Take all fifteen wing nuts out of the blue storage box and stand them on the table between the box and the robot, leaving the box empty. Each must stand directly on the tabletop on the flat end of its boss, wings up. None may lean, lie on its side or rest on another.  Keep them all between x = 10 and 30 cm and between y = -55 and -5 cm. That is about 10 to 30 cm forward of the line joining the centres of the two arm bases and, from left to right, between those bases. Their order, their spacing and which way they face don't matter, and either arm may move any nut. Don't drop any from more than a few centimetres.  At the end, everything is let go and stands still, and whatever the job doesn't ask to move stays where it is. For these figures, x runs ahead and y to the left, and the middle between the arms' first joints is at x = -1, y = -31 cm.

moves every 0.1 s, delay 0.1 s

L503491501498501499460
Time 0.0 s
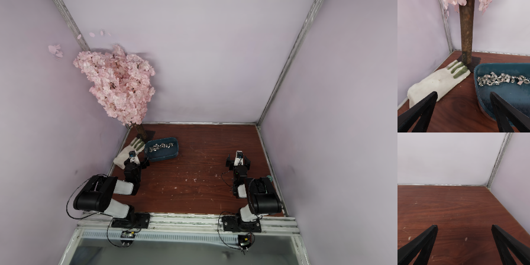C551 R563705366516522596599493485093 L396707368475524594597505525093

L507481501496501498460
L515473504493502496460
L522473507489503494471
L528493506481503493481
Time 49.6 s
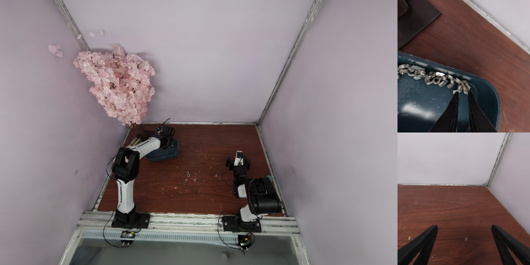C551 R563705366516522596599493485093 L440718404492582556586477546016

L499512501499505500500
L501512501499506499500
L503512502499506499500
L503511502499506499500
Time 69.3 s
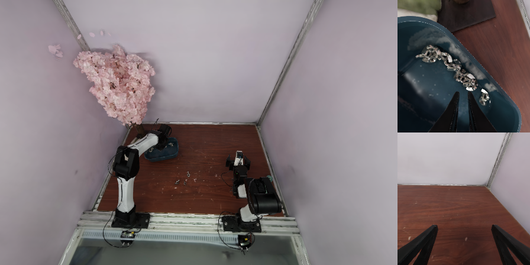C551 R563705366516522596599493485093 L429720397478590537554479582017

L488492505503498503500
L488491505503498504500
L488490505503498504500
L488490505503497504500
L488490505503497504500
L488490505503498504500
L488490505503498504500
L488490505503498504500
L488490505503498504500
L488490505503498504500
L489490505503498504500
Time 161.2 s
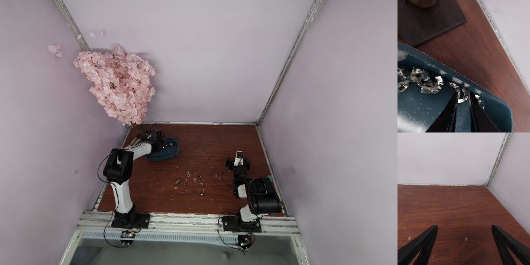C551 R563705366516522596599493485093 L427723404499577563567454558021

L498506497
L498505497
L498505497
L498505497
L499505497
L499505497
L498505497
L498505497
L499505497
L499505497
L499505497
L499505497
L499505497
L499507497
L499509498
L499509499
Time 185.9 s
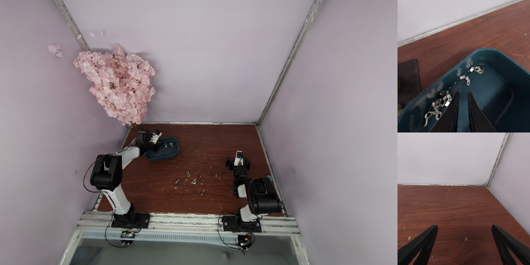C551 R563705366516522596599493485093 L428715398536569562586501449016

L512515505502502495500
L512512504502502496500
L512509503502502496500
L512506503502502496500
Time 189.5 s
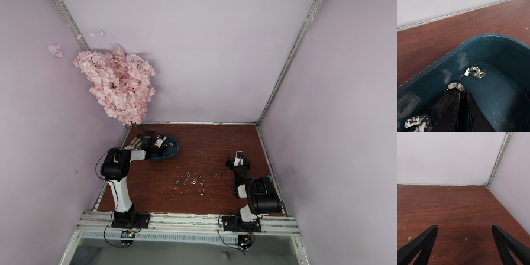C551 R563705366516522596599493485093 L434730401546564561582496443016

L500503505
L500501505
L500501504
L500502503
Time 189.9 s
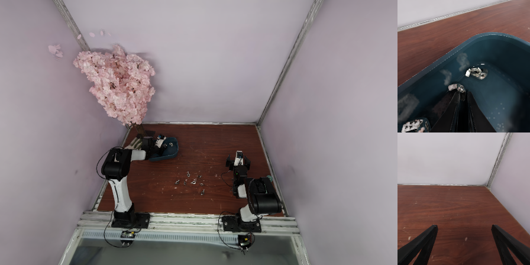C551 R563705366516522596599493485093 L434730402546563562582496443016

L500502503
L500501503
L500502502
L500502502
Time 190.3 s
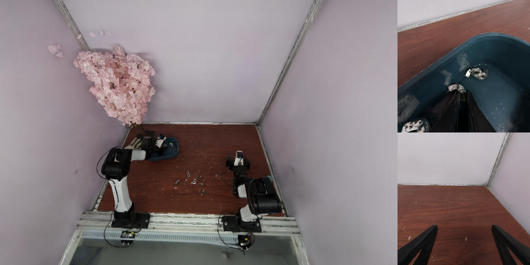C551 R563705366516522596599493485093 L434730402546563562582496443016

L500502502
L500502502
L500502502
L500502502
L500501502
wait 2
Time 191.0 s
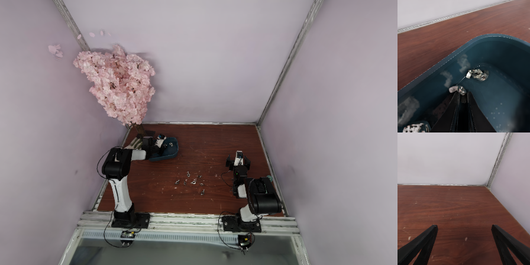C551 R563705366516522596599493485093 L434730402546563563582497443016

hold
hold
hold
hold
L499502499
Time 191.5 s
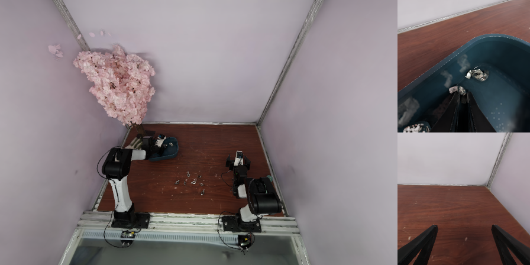C551 R563705366516522596599493485093 L434730403546563562582497442016

L499501499
hold
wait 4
L500501499500500500484
L500501499500500500484
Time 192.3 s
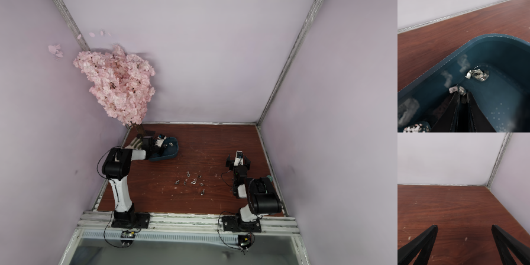C551 R563705366516522596599493485093 L434730403546563563582498442010

L500501499500500500491
L500501499500500500491
L500501499500500500491
hold
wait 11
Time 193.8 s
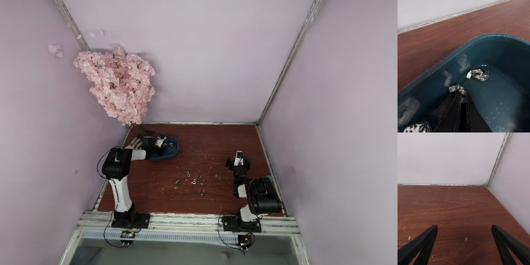C551 R563705366516522596599493485093 L434730403546563563582498442010

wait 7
L500495499
L500489499
L500482499
L500474499
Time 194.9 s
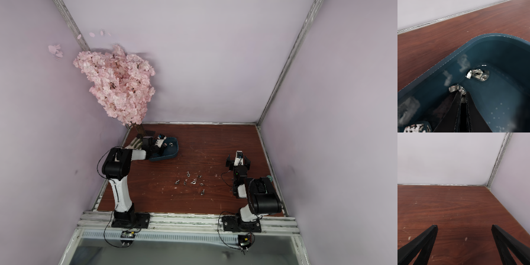C551 R563705366516522596599493485093 L434730402546563563582498443010

L500464499
L501455503
L503445505503501500491
L506438506504501500491
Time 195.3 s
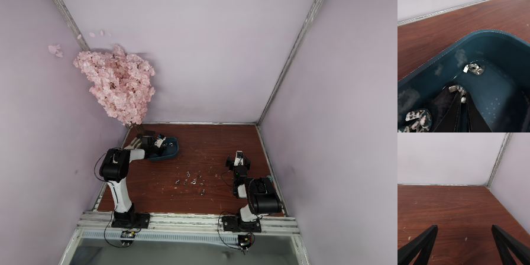C551 R563705366516522596599493485093 L434727399545568558582495443010

L511440498502502502491
L515447489499503503491
L518455482496504505491
L517460479495505506491
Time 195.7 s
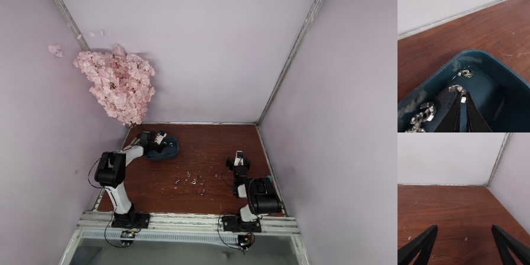C551 R563705366516522596599493485093 L438716395544572554580495441010

L516463478494505507491
L515463477494505508491
L516463476495505509491
L516463475495505509491
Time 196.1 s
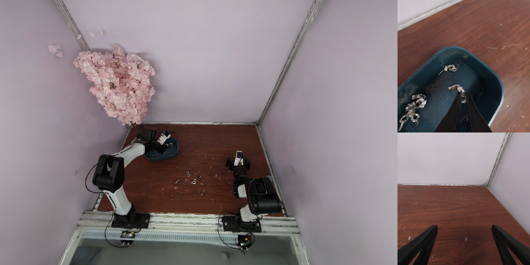C551 R563705366516522596599493485093 L444711387541581543577495436010

L516465474496505510491
L515465474496505510491
L514467473497505511491
L514467473497505511491
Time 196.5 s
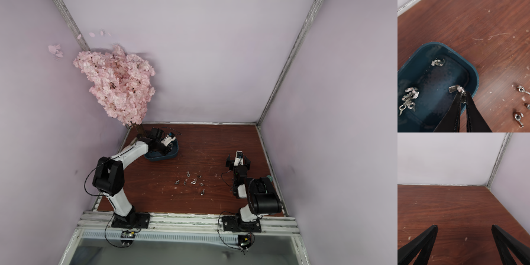C551 R563705366516522596599493485093 L451707378533588532572498431010

L513468473498506512491
L513469473498506512491
L513472472499506513492
L513474472499506513492
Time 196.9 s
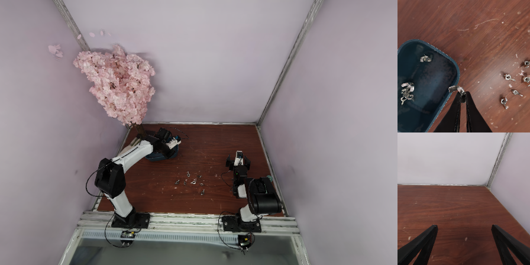C551 R563705366516522596599493485093 L457704368523594524565504424010

L513476472500506514492
L513478473500506514492
L512482473500505514492
L512488473500505515492
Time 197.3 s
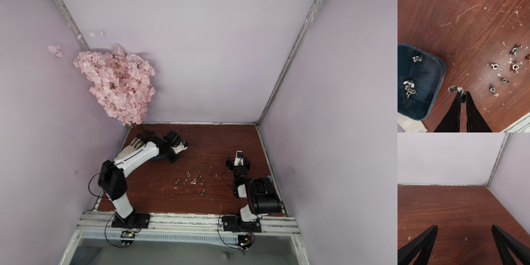C551 R563705366516522596599493485093 L464700357512597521554511417010

L511494473500505515492
L511497474501505516492
L512496475502505515492
L512495477503505515492
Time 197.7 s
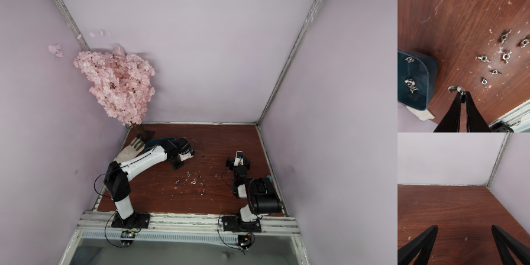C551 R563705366516522596599493485093 L469702347498598519542518411010

L512496478504506514492
L512498478505506514492
L512500478506506514492
L513501479507506514492
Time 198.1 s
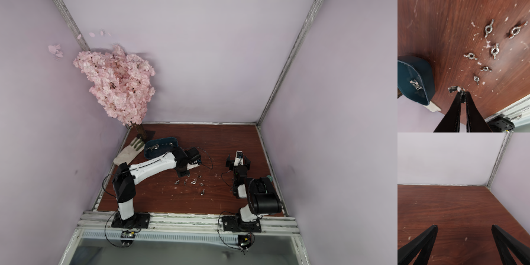C551 R563705366516522596599493485093 L475705337486596522528526407009

L513501479508507514492
L512501480508507513492
L512501481508507512492
L512502482509507512492
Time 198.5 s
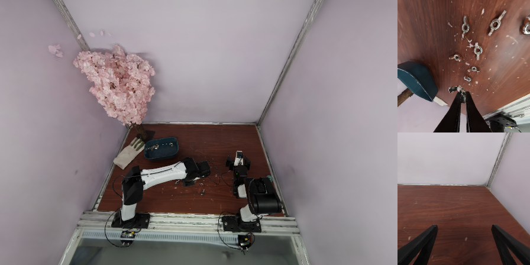C551 R563705366516522596599493485093 L481710328475592530511533406009

L513503482510508512492
L513504482510509512492
L513504482510509511492
L513504483511509510492
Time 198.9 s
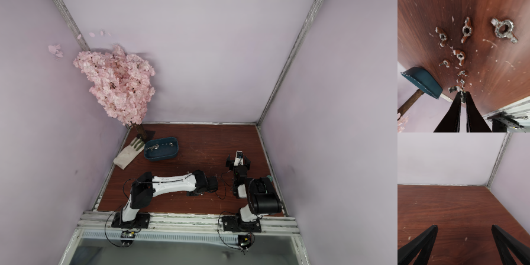C551 R563705366516522596599493485093 L486715319469586539494540408009

L511507487510507509492
L509511491509506507492
L504513498507503504492
L502513503506500502492
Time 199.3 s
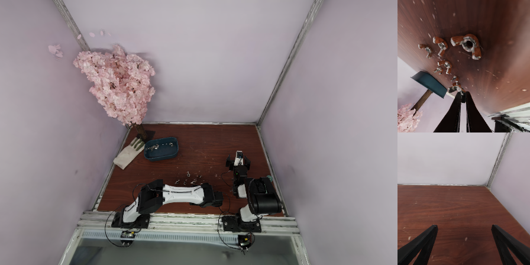C551 R563705366516522596599493485093 L489722313466581548481544412009

L500508505505499500492
L500509505505498500492
L499509504504499499492
L500508504504499499492
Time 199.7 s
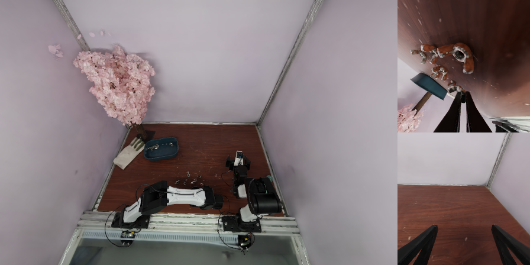C551 R563705366516522596599493485093 L489726313465580549481545413009

L500507504503499499492
L501506504503499499492
L501505503503499500492
L499503503503499500492
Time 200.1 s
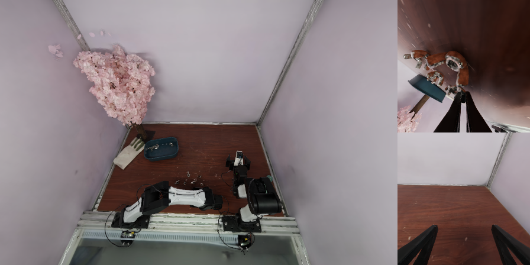C551 R563705366516522596599493485093 L489729313466580550481546413009

L499503503503499501492
L499504503
L499504503
L499503502
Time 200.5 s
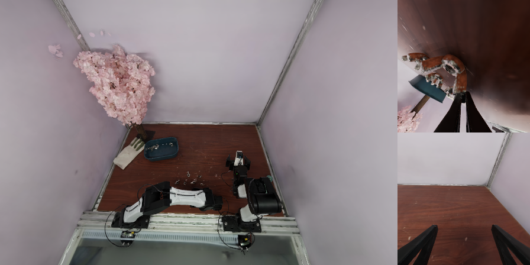C551 R563705366516522596599493485093 L489730314466579551480547414009

L499503502
L499503501
L499503501
L499503501
L499503501
L499503501
L499503501
L499503501
L499503501
L499503500
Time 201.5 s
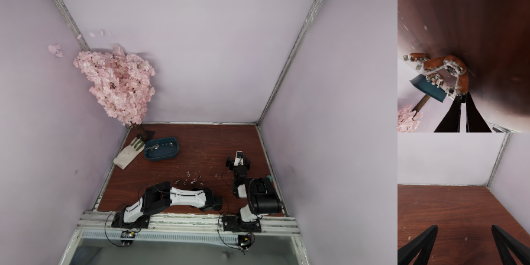C551 R563705366516522596599493485093 L489730314466578552481549415009

L499503500
L499503499
L500503499
L500503499498499500514
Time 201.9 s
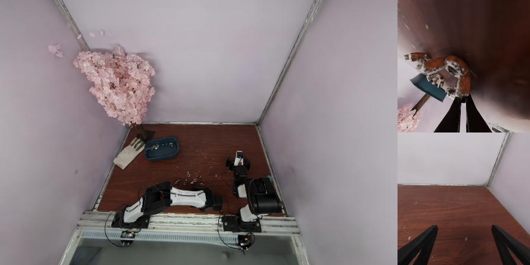C551 R563705366516522596599493485093 L489730314466578553481549415009

L500502499498499500512
L500502499498499500509
L500501498
L500501498
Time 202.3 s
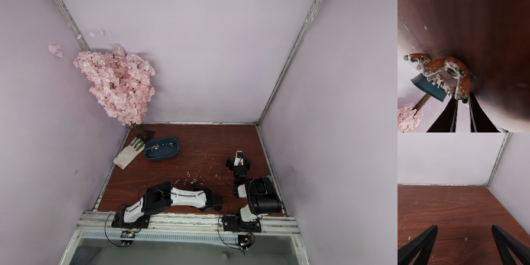C551 R563705366516522596599493485093 L489730314466577554481550416019

L500501498
L500501498
L500501498
L502495496
L503488493
L502478495499497496500
L500469496499495493500
L493462505502492487500
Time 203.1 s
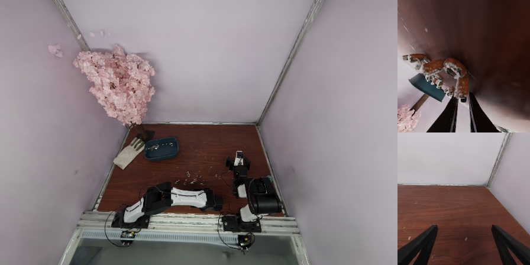C551 R563705366516522596599493485093 L489730314465578551484549414019

L488456514503489481500
L484454521505486477500
L485457528507485474500
L486463530508484474500
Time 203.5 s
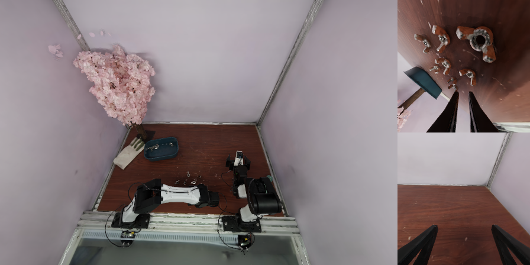C551 R563705366516522596599493485093 L484721318472582549502552415019

L487466528508485474500
L489466528509486474500
L489466529509486474500
L488466530510485475500
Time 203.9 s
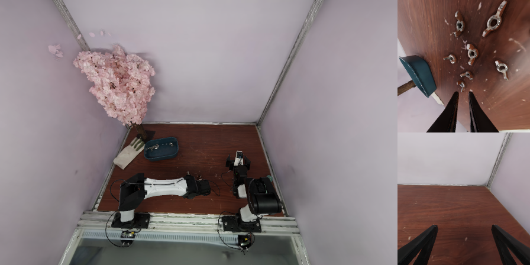C551 R563705366516522596599493485093 L477716326480584550525554420019

L488467531510485476500
L487467530510485476500
L487467531511485476500
L486467531511485477500
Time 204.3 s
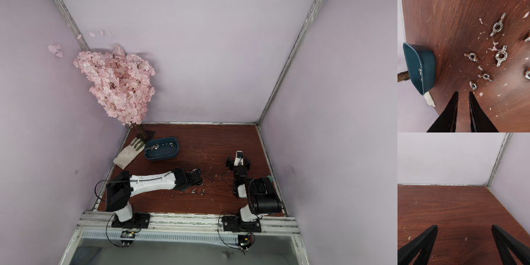C551 R563705366516522596599493485093 L471711334487584553547552429019

L486468532511485478500
L485470532510485480500
L484471532510485481500
L483471532510486482500
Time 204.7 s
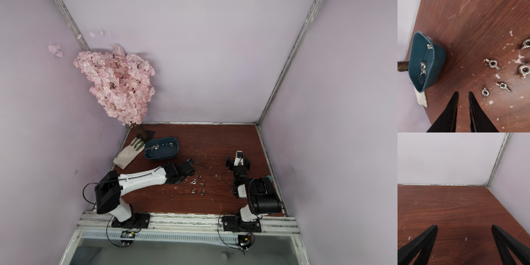C551 R563705366516522596599493485093 L465707344490582556566547442019

L482471532511486483500
L482472532511486484500
L482473532510485484500
L481475532509485486500
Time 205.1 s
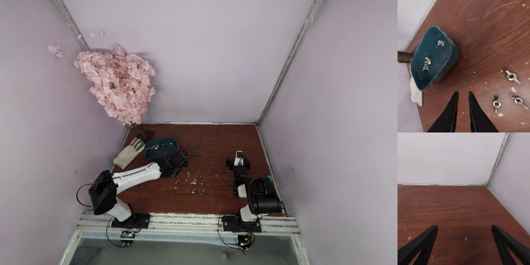C551 R563705366516522596599493485093 L458704353490581558579542455019

L480476532508485488500
L481476533508485489500
L483476535508485490500
L483478537507485491500
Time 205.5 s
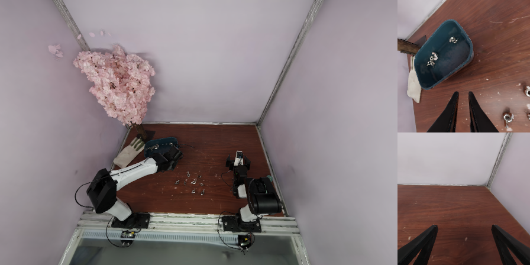C551 R563705366516522596599493485093 L450703361485580558588538470019

L482481537506485492500
L481484535504485494500
L480486534503485496500
L479488532501486497500
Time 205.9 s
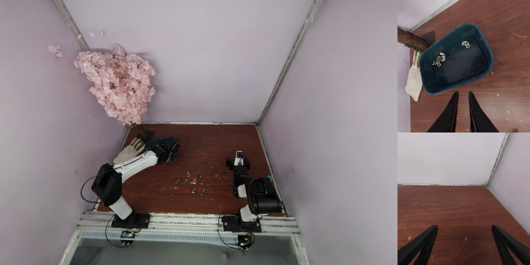C551 R563705366516522596599493485093 L444703372479581555593534485019

L477490530499485498500
L475491529498485499500
L475491528497485500500
L475493526496485501500
